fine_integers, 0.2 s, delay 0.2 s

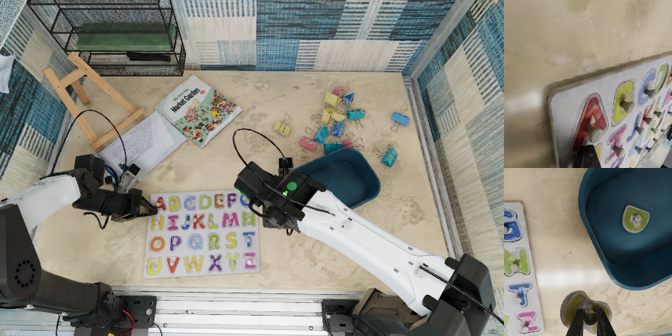R 220 -117 128, 22 -15 -96, 0 -99 15, 9. L 248 243 18, 3 -65 -76, 6 -76 65, 0. Camera 47 -41 791, 40 2 -92, 2 -100 -1
22024,-11705,12762,29740,253,3370,908,24807,24318,1808,24352,893,71,0

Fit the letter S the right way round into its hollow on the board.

21262,-8413,12413,29582,6306,3823,186,24252,25152,561,25049,1014,-205,0
